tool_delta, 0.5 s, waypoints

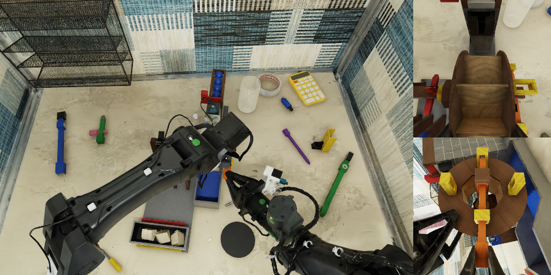R 54 696 272, -62 17 77, -4 97 -24, 13. L 6 662 335, 6 85 52, 99 1 -11, 58. Camera 827, -1 87 49, 100 1 0

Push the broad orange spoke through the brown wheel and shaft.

R505499508501500499487 L500500500500500500459
